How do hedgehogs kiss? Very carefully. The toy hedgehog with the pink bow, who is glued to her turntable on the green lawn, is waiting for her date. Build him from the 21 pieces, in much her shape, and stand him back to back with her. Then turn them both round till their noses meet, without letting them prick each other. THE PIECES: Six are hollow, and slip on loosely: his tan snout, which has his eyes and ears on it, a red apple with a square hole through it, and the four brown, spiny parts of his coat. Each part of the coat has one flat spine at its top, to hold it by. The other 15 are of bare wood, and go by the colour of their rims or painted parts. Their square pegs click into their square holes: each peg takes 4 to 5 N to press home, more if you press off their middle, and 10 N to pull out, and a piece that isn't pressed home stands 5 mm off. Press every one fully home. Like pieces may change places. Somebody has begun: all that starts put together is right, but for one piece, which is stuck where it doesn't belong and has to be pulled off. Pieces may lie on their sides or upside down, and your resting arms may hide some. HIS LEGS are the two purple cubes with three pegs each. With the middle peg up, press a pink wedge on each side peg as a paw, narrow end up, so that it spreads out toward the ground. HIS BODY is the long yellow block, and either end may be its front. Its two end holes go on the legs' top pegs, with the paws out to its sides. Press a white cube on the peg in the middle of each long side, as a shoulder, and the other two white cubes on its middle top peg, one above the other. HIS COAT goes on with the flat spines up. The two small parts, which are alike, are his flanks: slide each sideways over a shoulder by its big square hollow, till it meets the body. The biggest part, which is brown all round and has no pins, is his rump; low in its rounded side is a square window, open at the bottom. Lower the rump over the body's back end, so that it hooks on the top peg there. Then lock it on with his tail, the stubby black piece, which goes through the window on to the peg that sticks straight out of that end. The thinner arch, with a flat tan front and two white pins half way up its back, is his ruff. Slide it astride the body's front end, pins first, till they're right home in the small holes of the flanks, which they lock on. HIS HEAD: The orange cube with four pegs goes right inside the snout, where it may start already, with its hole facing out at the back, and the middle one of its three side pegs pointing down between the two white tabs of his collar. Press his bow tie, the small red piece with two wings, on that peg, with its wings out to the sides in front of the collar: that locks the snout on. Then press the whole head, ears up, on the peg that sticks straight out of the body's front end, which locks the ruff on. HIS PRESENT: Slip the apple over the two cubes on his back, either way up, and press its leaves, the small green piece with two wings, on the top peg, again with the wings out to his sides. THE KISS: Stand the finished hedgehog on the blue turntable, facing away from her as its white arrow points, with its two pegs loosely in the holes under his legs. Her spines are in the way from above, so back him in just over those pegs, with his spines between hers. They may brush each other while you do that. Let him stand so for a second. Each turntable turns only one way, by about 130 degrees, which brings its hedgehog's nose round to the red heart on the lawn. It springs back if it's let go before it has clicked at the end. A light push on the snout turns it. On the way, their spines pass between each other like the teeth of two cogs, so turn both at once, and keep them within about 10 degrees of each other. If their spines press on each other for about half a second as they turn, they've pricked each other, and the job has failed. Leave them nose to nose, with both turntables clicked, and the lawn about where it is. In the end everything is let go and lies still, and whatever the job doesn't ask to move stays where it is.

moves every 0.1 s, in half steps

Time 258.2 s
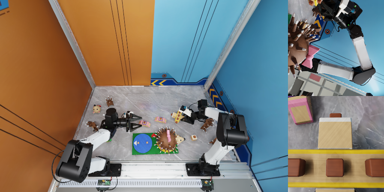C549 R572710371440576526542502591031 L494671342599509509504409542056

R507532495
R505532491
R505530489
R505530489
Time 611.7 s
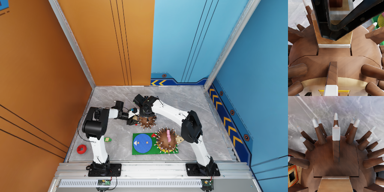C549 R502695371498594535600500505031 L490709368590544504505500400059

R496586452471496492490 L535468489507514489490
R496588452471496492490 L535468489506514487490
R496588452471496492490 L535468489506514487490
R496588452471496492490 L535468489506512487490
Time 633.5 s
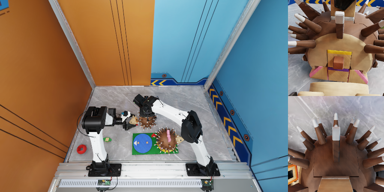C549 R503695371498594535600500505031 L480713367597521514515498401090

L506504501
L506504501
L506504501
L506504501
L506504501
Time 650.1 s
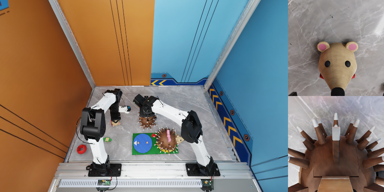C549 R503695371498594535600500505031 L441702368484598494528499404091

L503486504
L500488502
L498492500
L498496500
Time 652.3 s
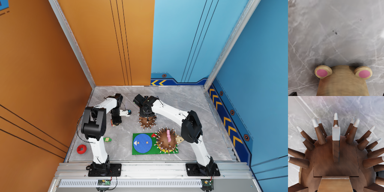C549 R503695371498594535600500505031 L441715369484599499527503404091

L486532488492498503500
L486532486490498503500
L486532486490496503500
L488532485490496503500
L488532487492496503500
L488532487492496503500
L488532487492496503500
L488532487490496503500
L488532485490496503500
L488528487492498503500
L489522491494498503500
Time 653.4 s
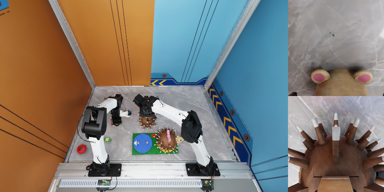C549 R503695371498594535600500505031 L441716368484599497527502404091

L489518491494498503500
L489518493
L491518493
L491518493
L491518493
L491518493
L491518493
L491516493
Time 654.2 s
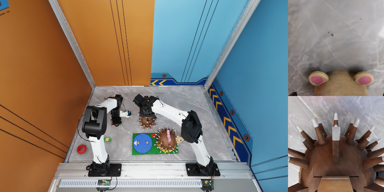C549 R503695371498594535600500505031 L440718368484599496527500404091

L493510495
L495504497
hold
hold
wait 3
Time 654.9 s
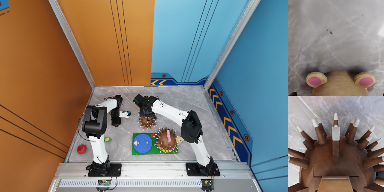C549 R503695371498594535600500505031 L439718367483598495528500404091

L500502498500500500460
L500502500500500500460
L500500500500500500460
L500500500500500500460
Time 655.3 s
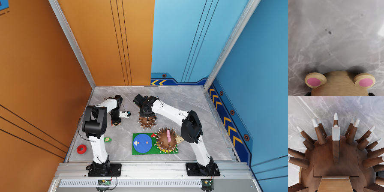C549 R503695371498594535600500505031 L439719367483598495528500404060

L500500500500500500460
L500500500500500500460
L506458499501500496490
L510418501501500492490
L510396501505502477490
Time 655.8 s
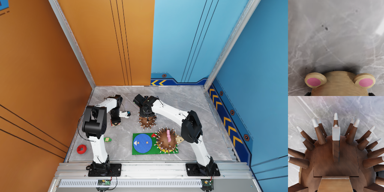C549 R503695371498594535600500505031 L439716367484598493528498404060

L513382504511504460490
L512390498513506450490
L516400496513510446490
L530412498513512444490
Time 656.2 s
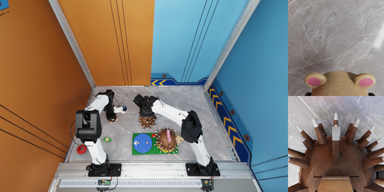C549 R503695371498594535600500505031 L437703367503600498528497404060

L542416500512514442490
L565420501514514440490
L581422501518514437490
L597434501519512435490
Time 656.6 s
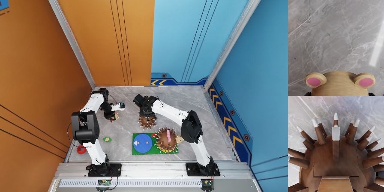C549 R503695371498594535600500505031 L442697367527596500523493403060

L603442502519512435490
L605454502519510433490
L605460504519510433490
L606460508521510433490
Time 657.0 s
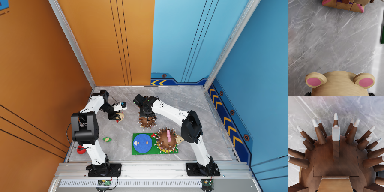C549 R503695371498594535600500505031 L454696366552585502519490402060

L607454512523508432490
L603464512525508430490
L599474513525508430490
L583490517525508430490
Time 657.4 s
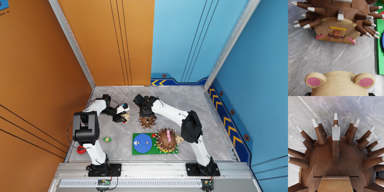C549 R503695371498594535600500505031 L465698365573568504514491401060

L571502521525508430490
L560518522523508428490
L549526520523508428490
L537502519523506444490
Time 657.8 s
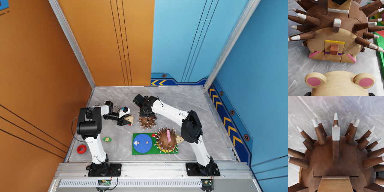C549 R503695371498594535600500505031 L472708365589546504510490401060

L529484518524506452490
L523472519524506456490
L522480513522506455490
L521492509516506455490
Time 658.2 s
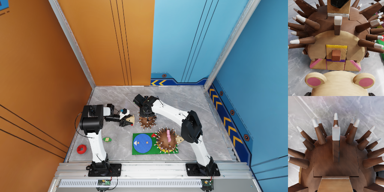C549 R503695371498594535600500505031 L475710367594533505507496400060

L527482506513504464490
L531470506512504470490
L533466506511502478490
L533464508508504483490
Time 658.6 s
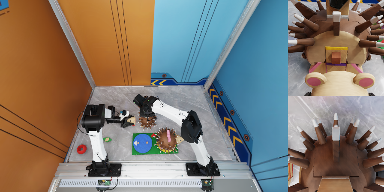C549 R503695371498594535600500505031 L477712367597522506507499400060

L533462506506504485490
L523468509507504491490
L513474508505502493490
L507476509505502493490
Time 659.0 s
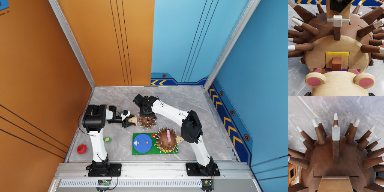C549 R503695371498594535600500505031 L479712367598521506507498400060

L507476505505502493490
L507476505505502493490
L508478503505502493490
L508478501503502494490
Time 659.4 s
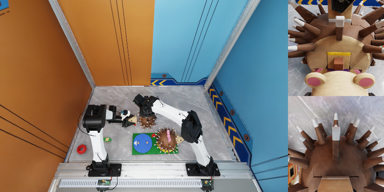C549 R503695371498594535600500505031 L479712368598521507507499400060

L508478501503502494490
L508476503503504495490
L508476501503504495490
L508476501503504495490
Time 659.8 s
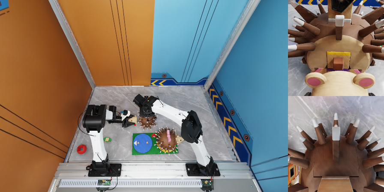C549 R503695371498594535600500505031 L479712368598521507507499400060

L508476503505504495490
L508476503505504495490
L506476503505502495490
L507476505505502495490
L508476503503504495490
L508476503503504495490
L508476503503504495490
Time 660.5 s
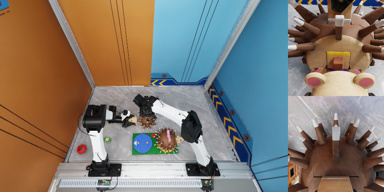C549 R503695371498594535600500505031 L479712368598521507507498400060

L506476503505502495490
L506476503505502495490
L508476503505502495490
L508476503505504495490
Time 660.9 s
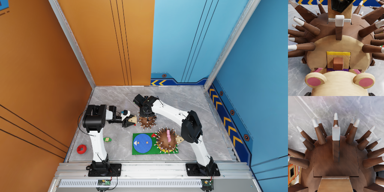C549 R503695371498594535600500505031 L479712368598521507507499400060

L508476503505504495490
L506476503505504495490
L506476503503502495490
L508476503503502495490
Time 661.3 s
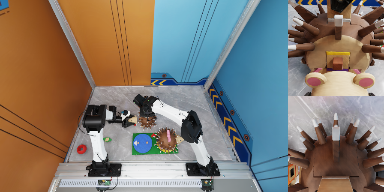C549 R503695371498594535600500505031 L479712368598520507507499400060

L508476503503504495490
L513474504505504495490
L517470506505504495490
L517470506505502495490
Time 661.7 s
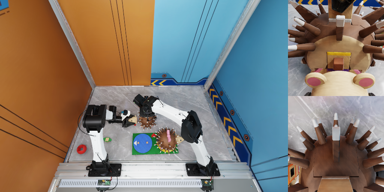C549 R503695371498594535600500505031 L480712368598520507507498400060

L517470504505504495490
L512470502505504495490
L512470502505504495490
L512470502505504495490
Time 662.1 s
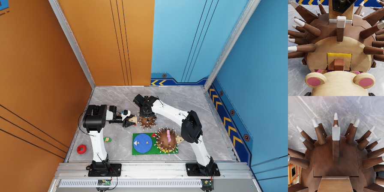C549 R503695371498594535600500505031 L480712368598520507508498400060

L512470502505504495490
L512470502505504495490
L512470502507504495490
L512470502507504495490
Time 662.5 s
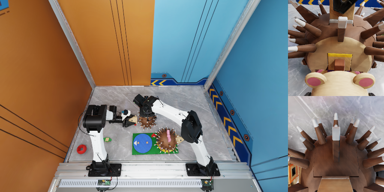C549 R503695371498594535600500505031 L480712368598520507508497400060

L512470502507504495490
L510470501507504495490
L510470501507504495490
L510470501507504495490
L508478501506504497490
L502492500502502500490
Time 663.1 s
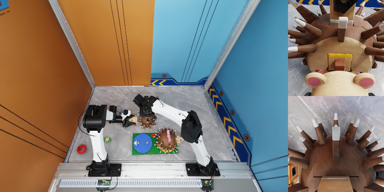C549 R503695371498594535600500505031 L480712368598520507508498400060

L500500500500500500490
hold
L504498499
L504498499
L504498499
L504498499
L504498499
L504498499
L504498499
L504498499
hold
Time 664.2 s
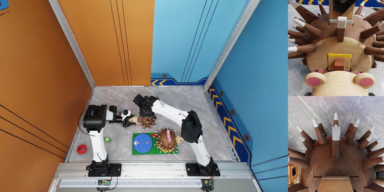C549 R503695371498594535600500505031 L480712368598520507508498400060

L508484501503502495490
L514472502509504491490
L512472502509504491490
L510472501509504493490
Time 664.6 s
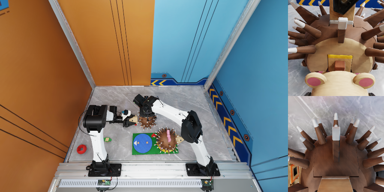C549 R503695371498594535600500505031 L481712368598519507508498400060

L508472501507504493490
L506472501507504493490
L506472501507504493490
L506472501509504493490
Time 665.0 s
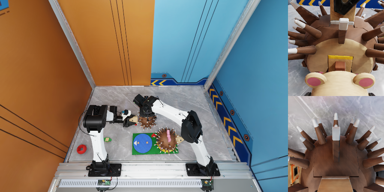C549 R503695371498594535600500505031 L481712369598519507508497400060

L506472501509504493490
L506472499509504493490
L506472499509504493490
L506472499509504493490
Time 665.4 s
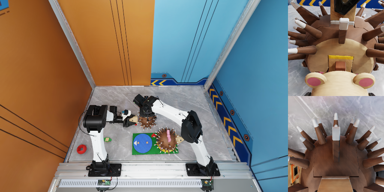C549 R503695371498594535600500505031 L481712369598519508508498400060

L506472499507504493490
L506472499507506495490
L506472499507506495490
L504480499505504495490
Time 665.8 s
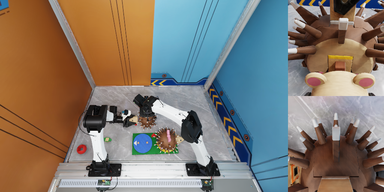C549 R503695371498594535600500505031 L481712368598519507508497400060

L502494502502500498490
L500500502500500500490
hold
hold
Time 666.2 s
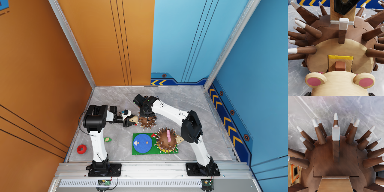C549 R503695371498594535600500505031 L481712368598519508508497400060

hold
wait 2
L506484501
L510470501
L510472501
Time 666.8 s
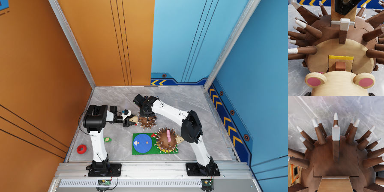C549 R503695371498594535600500505031 L482712369598520508509496400060

L510472501
L506474499
L504474499506500497490
L504474499508500497490
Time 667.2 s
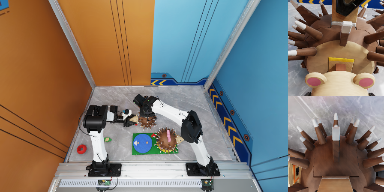C549 R503695371498594535600500505031 L482712368598521508509494401060

L504474499508500497490
L504474501508502497490
L504474501508502497490
L504474501510502497490
L504474501508502497490
L504474501508502497490
L504474501510502497490
L504474501508502497490
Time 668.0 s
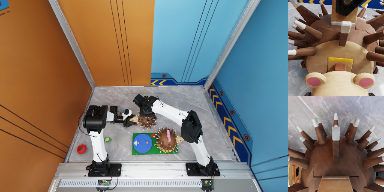C549 R503695371498594535600500505031 L482712368598521508509494401060

L504474501508502497490
L504474501508502497490
L504474501510502497490
L504474501510502497490
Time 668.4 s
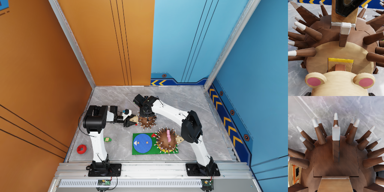C549 R503695371498594535600500505031 L482712368598521508509495401060

L504476501508502497490
L502480502508502497490
L502480502506502497490
L502480502506502497490
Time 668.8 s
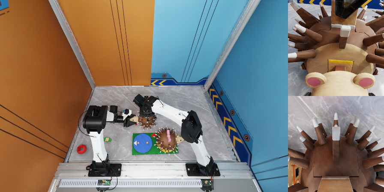C549 R503695371498594535600500505031 L482711368598521508509494401060

L502480502508502497490
L502480502508502497490
L503480504508502497490
L502484502506502497490
L500494502502500500490
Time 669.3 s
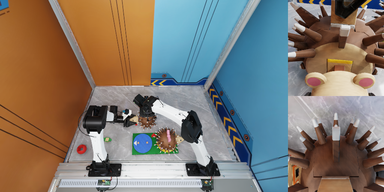C549 R503695371498594535600500505031 L482711368598521508509494401060

L500500500
hold
hold
L502496500
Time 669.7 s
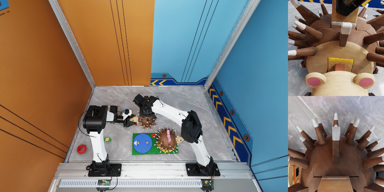C549 R503695371498594535600500505031 L482712368597522508510494401060

L502496500
L502496500
L502496500
L502496500
L502496498
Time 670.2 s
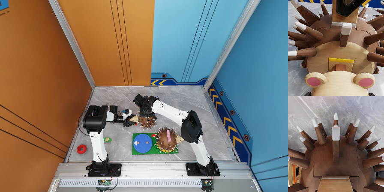C549 R503695371498594535600500505031 L482712369597522508510495401060

L502496498
L502496498
L502496498
L502496498
L502496498
L502496498
L506486497
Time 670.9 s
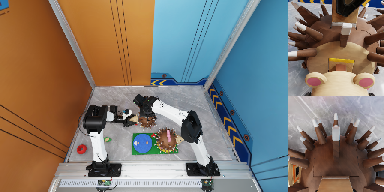C549 R503695371498594535600500505031 L482712369597522508510495401060

L508476497
L508476497
L504476501
L503478504
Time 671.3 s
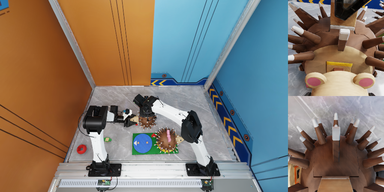C549 R503695371498594535600500505031 L483711368597522508509493401060

L500482502
L500482502
L500482502
L500482502
L500482502
L500482502
L500482502
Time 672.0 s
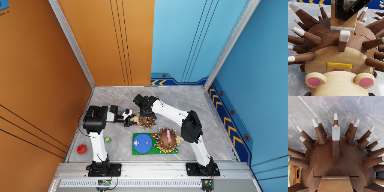C549 R503695371498594535600500505031 L483710368597521508509494401060

L502484502
L502488500
L500490500
L500490500
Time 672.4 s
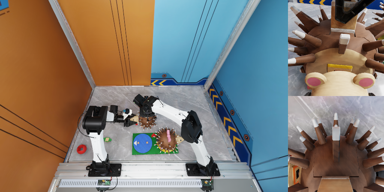C549 R503695371498594535600500505031 L483710368597521508510494401060

L502490500
L502490500
L500490500
L500490500
L500490500
L502490500
L502490500
L502490500
L500490500
L500490500
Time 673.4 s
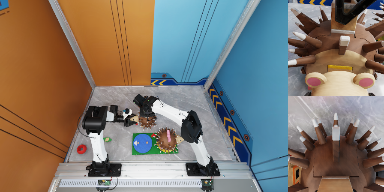C549 R503695371498594535600500505031 L483710368597521508510494401060

L500492500
L502494500
L502496500
L502496500
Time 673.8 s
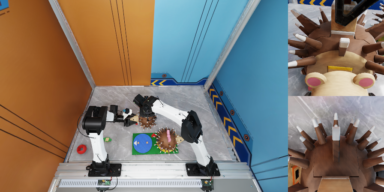C549 R503695371498594535600500505031 L483709368597521508510495401060

L500496500
L500496500
L500496500
L500496500
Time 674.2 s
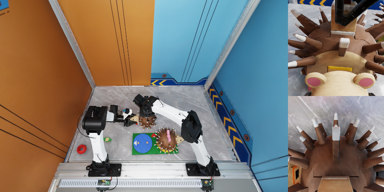C549 R503695371498594535600500505031 L483709368597521508509495401060

L496494501
L492492501
L494492501
L496490503
L497488506
